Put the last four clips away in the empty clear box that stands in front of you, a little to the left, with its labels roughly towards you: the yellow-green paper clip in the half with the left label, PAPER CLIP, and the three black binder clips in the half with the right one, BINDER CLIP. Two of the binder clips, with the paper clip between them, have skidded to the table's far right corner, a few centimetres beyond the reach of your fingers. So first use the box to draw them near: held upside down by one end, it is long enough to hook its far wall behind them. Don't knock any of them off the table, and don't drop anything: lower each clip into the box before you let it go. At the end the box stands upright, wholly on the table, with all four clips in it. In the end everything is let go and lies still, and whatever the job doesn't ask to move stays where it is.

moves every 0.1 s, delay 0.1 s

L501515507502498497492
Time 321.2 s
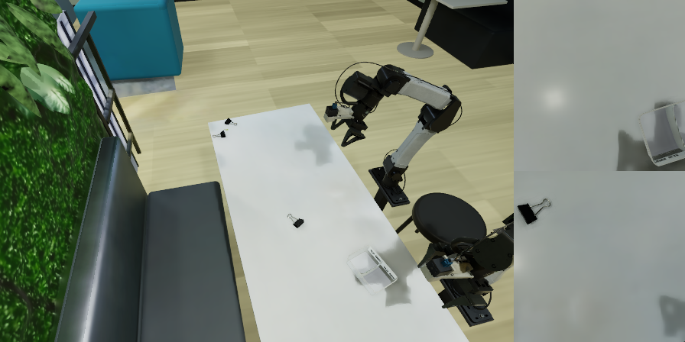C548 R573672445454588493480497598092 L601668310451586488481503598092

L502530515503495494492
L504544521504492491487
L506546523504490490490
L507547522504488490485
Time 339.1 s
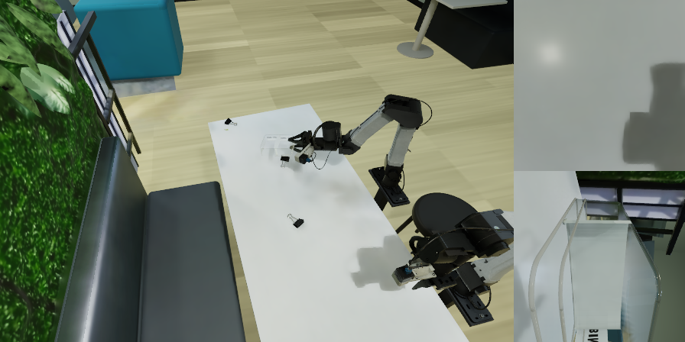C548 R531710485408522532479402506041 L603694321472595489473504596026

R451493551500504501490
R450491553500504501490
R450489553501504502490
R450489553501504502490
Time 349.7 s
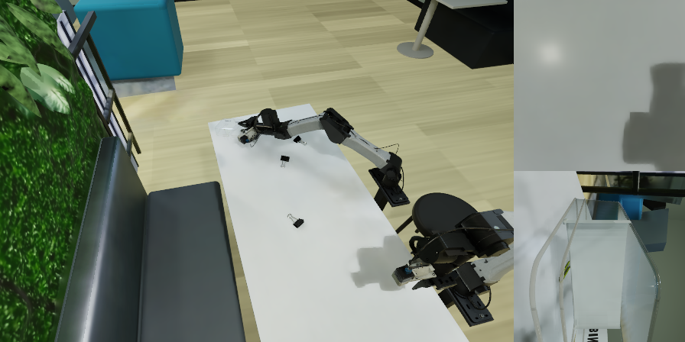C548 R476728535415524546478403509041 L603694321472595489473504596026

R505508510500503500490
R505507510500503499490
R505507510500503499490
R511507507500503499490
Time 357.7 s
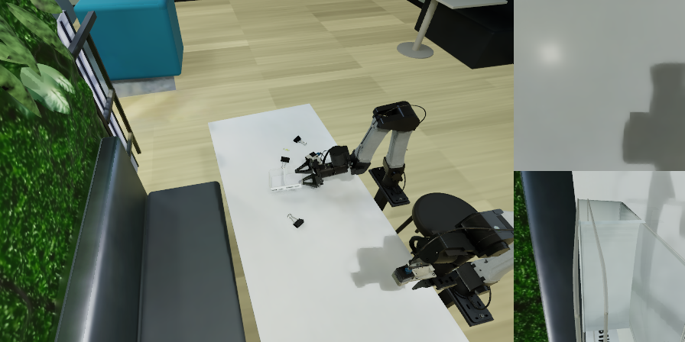C548 R541732443406535496535594499073 L603694321472595489473503596026

R509511506502502489505
R512501506502502491500
R516497506502502491500
R518498505502502491500
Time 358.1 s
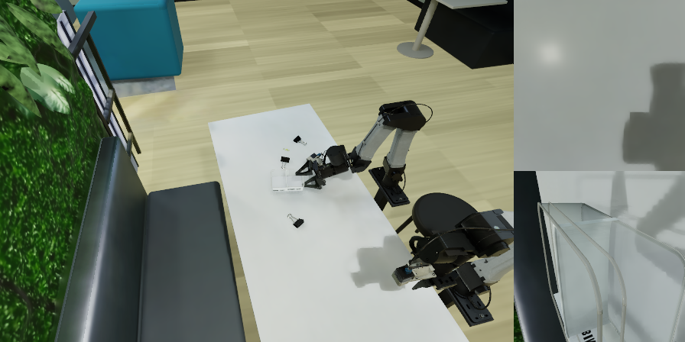C548 R545735443413549497549587499080 L603694321472595489473503596026

R512489505502502487500
R507482505503502482500
R495465509503502479492
R486455513502502477492
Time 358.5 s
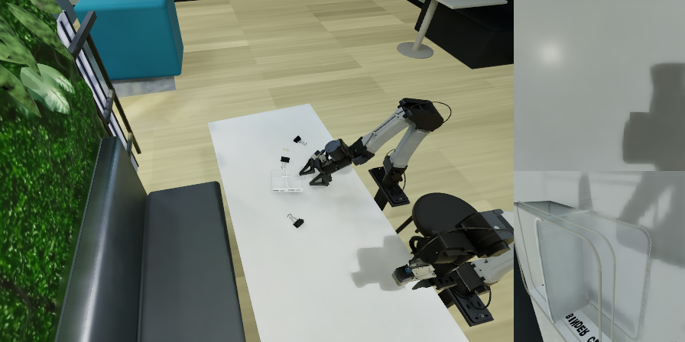C548 R550733443425567497567575499078 L603694321472595489473503596026

R481464525502504474494
R478478534501506472500
R480500543501507468500
R482509546500507468500
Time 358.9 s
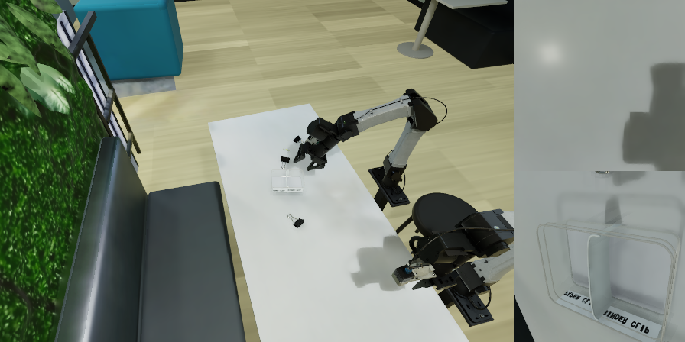C548 R545718450451587500587549494071 L603694321472595489473503596026

R481513549500507473500
R481516551500507476500
R483524554499507481500
R483531556500507485500
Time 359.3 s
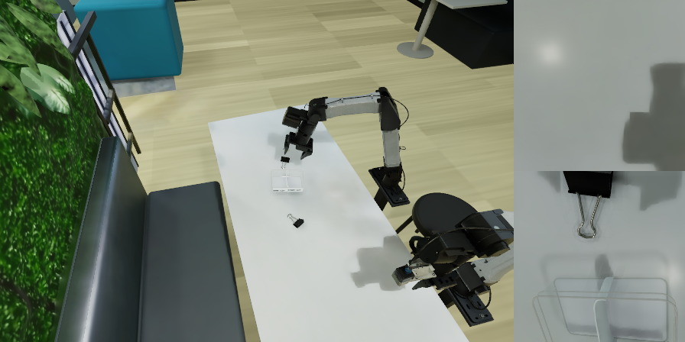C548 R537718464478598501596521483071 L603694321472595489473503596026

R489533552500505487500
R493532546500504489500
R499525529500501491500
R505518516501500493500
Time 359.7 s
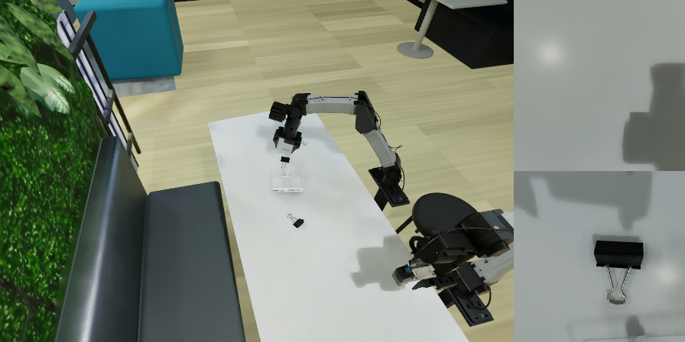C548 R530724479486599501596513474071 L603694321472595489473503596026

R508514508501499494500
R509513506501498494500
R510513505501498493500
R510513506501498493500
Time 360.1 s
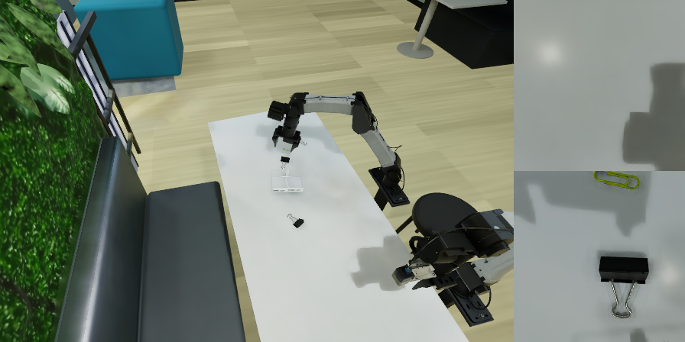C548 R530725481487599501596512473071 L603694321472595489473503596026

R507513506501499495500
R505511504500499496500
R504506502
R503504502
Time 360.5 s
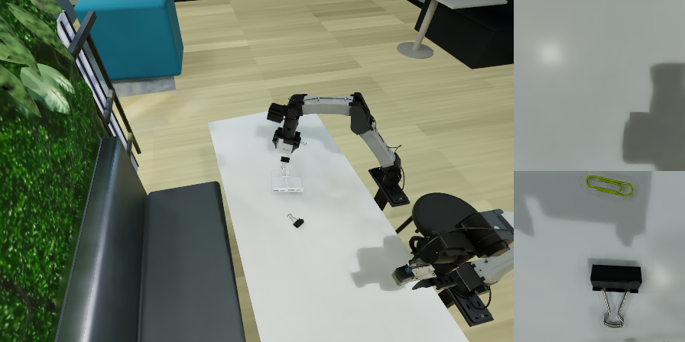C548 R531727482491600501597509475071 L603694321472595489473503596026

R501501502
hold
hold
hold
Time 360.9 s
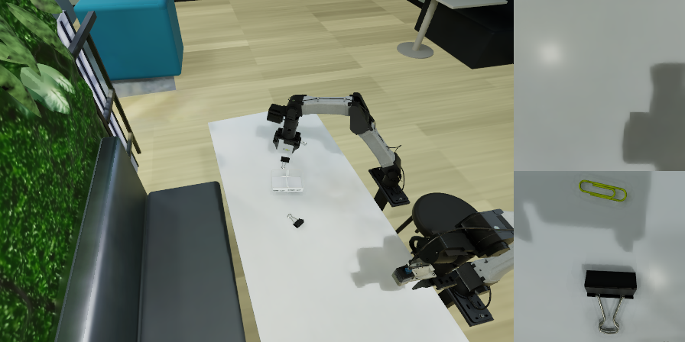C548 R532728482493600501597507475071 L603694321472595489473503596026

hold
R500512499499501498500
R501525499498501495500
R503535499498501493500
R503539499497501492500
R502532499498501494500
R500526500499501496500
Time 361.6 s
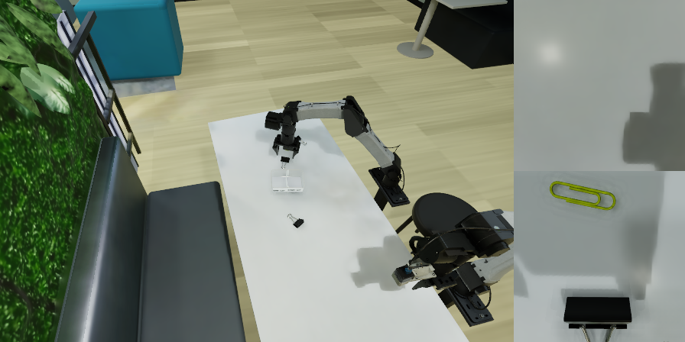C548 R534740482503600498597497475071 L603694321472595489473503596026

R498514501
R497505501
R497501501500501501495
R497501501500501501495
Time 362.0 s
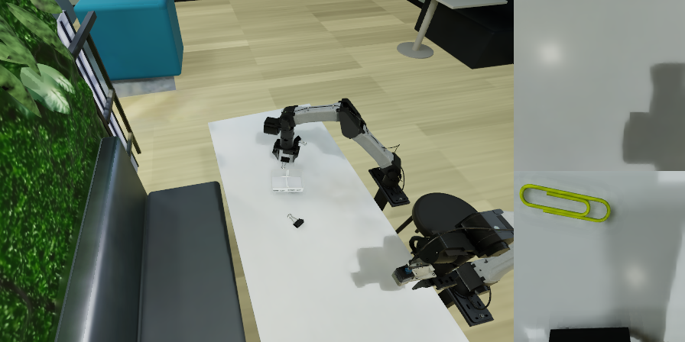C548 R534743482505600497597495475069 L603694321472595489473503596026

R497501501500501501490
R498502500500501501490
R498501500500501501490
R499501500500501500490
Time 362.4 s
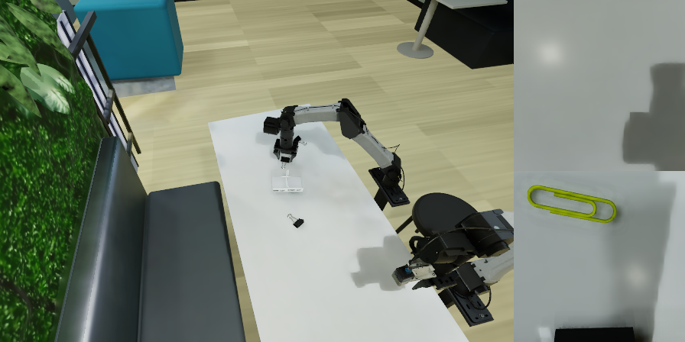C548 R533743482504600497597495475057 L603694321472595489473503596026

R500501499500501500490
R500501499500501500490
R500500499500500500490
R501500499500500500490
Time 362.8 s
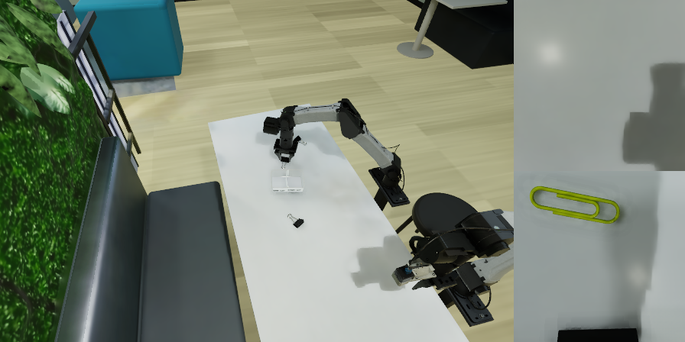C548 R533743482504600497597496474040 L603694321472595489473503596026

R501500499500500500490
R501500499500500500490
R501500499500500500495
R501500499500500500495
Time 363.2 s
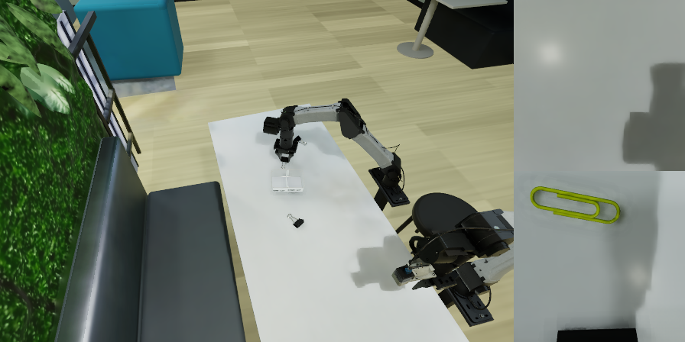C548 R533743482504600497597496474038 L603694321472595489473503596026

R501486499501500502495
R502472499502500505505
R502454500503500509500
R499436501504500513500
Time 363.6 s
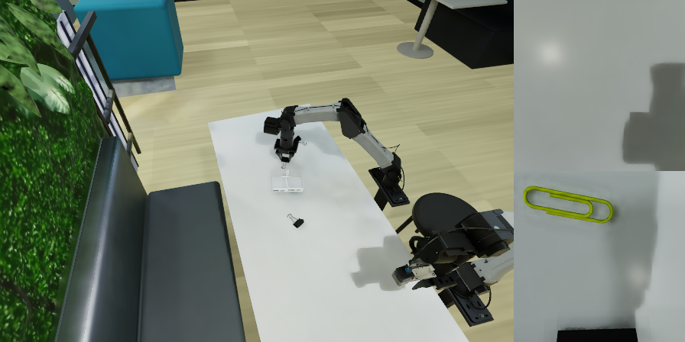C548 R534743482504600497597496474039 L603694321472595489473503596026

R498430495505498515500
R500434487505496514500
R507457468503491509500
R510477449502486506500
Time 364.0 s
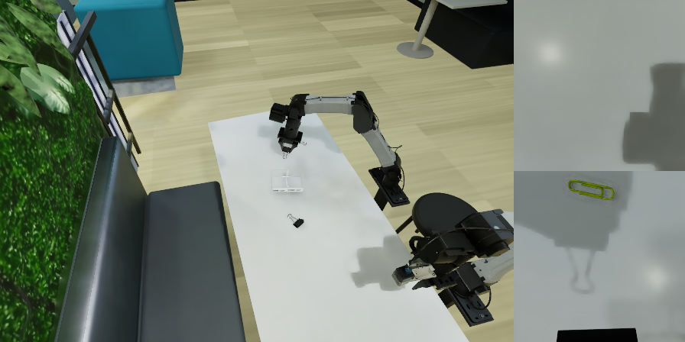C548 R534726481491600502596510475039 L603694321472595489473503596026

R513492434501481503500
R514497431501480501500
R513496442501482501500
R511495452501484502500
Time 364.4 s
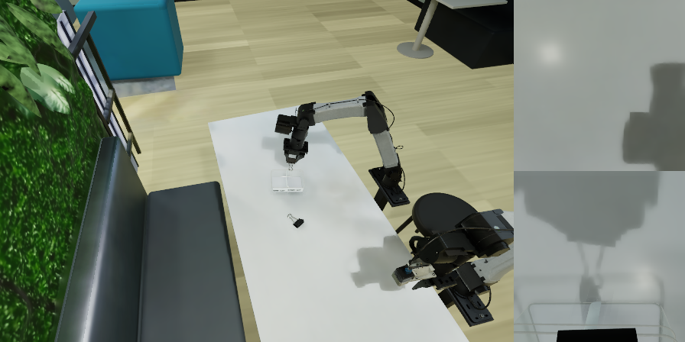C548 R538727461490599500599510492039 L603694321472595489473503596026

R507491473501489503500
R504488487501494503500
R500486496501496504500
R500486498500497504500
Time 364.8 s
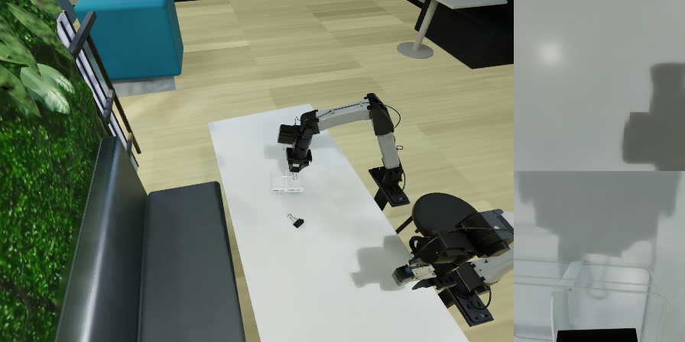C548 R541728452491600500600509501039 L603694321472595489473503596026

R500486497500497503500
R501486497500497503500
R500488498500497503500
R500492498
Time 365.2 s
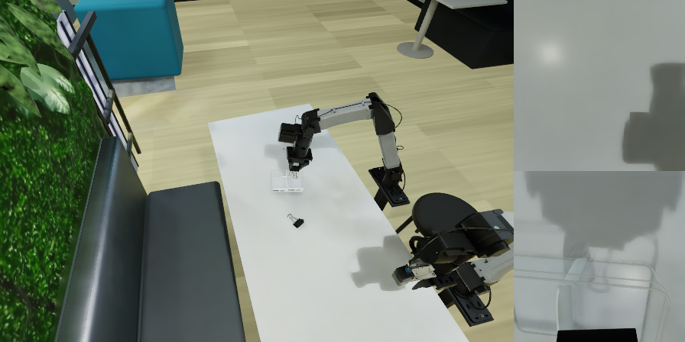C548 R541726452488599500599512502039 L603694321472595489473503596026

R501498498
R501501498
R501501498
R501501498
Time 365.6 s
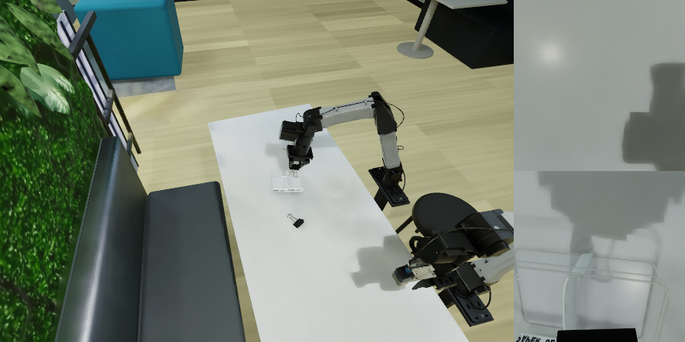C548 R540724452487599500599513504039 L603694321472595489473503596026

R500501498
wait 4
R500511499500503497490
R501521499500504495490
R502532499499505492490
R504542500499506489490
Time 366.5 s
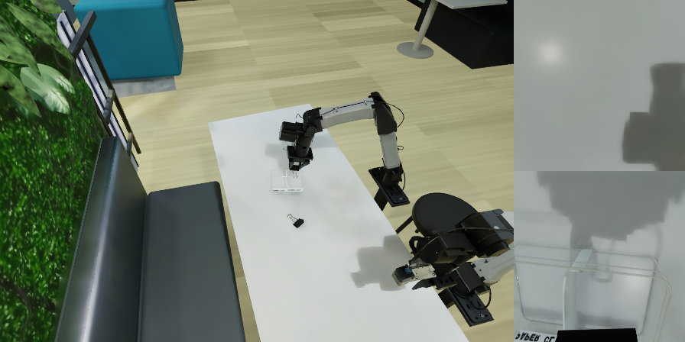C548 R540725451488599499599512503039 L603694321472595489473503596026

R503545501499505488490
R502542501500504489490
R501534501500502492490
R498526501500502494490
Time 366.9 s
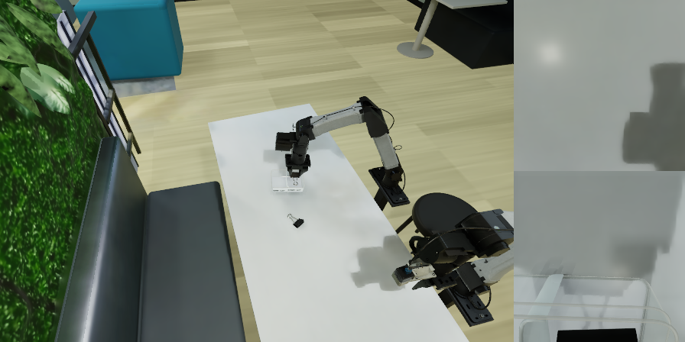C548 R542737451499600498600501500038 L603694321472595489473503596026

R497517501500502497490
R496512501
R495508501500502499514
R495507501500502500507
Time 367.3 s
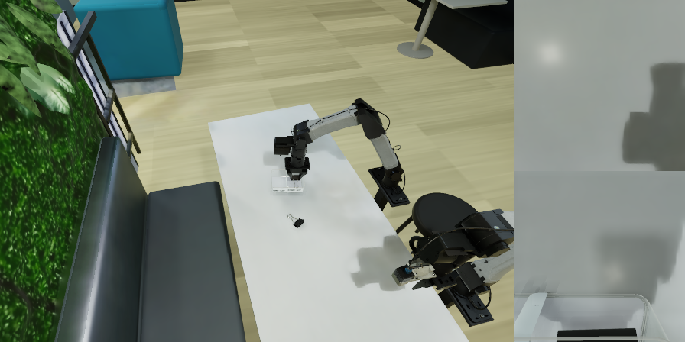C548 R543740451503600498600497500040 L603694321472595489473503596026

R495507501
R496508501
R496507501
R497504501
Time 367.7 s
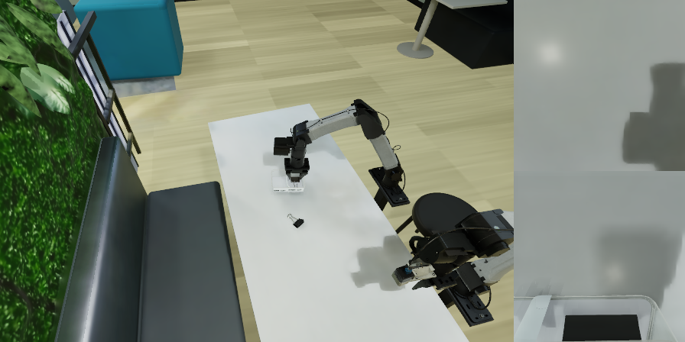C548 R542741451503600498600497500045 L603694321472595489473503596026

R498504501
R499494501501500502500
R500484501501500504500
R501474501501500506500
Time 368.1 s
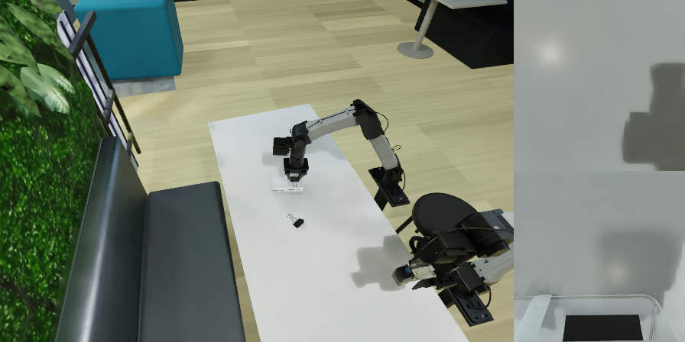C548 R541741451502600498600498499045 L603694321472595489473503596026

R501463501501500509500
R501447503502499513500
R503436504502499516500
R509448524504492512512
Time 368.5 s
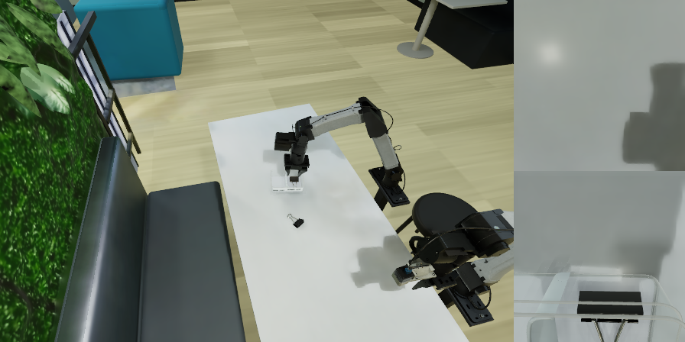C548 R540733451494600499600506499045 L603694321472595489473503596026

R514465544506486507512
R518485564508478500518
R521495574509473497512
R521498575509468496508
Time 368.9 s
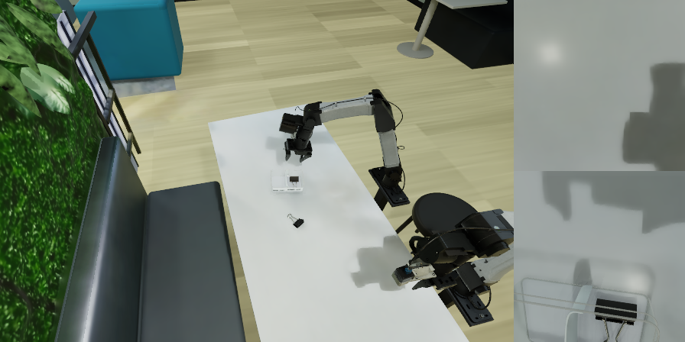C548 R541724465485599502599515509064 L603694321472595489473503596026

R517499573509465495500
R514502572508463494500
R513504571507463494500
R513505570506462494500
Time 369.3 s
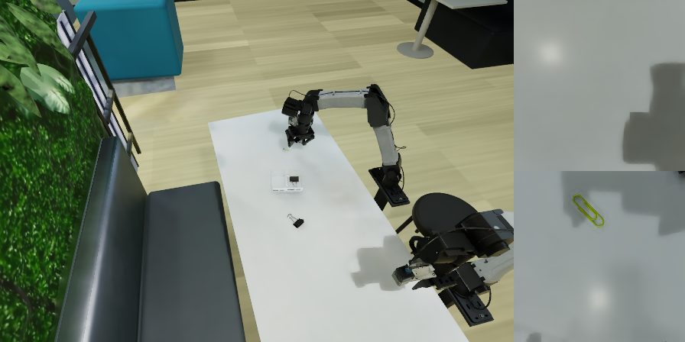C548 R547725491490599505593508535069 L603694321472595489473503596026

R513505569505462494500
R511504559504465494500
R510504551504468495500
R507500530503477497500
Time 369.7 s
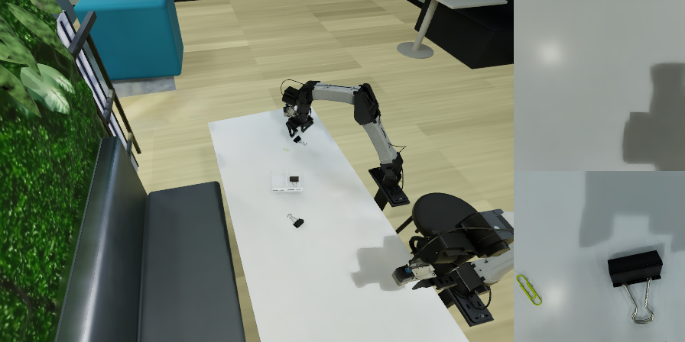C548 R550729515494600506579501561069 L603694321472595489473503596026

R505497514502485499500
R504494504502491499500
R503494502501494499500
R504494501501496499500
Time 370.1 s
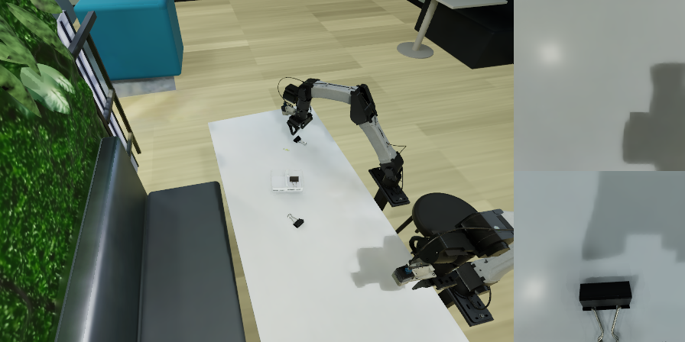C548 R552730520495600506570499571069 L603694321472595489473503596026

R504495502501497500500
R504496501
R504497501
R503497500
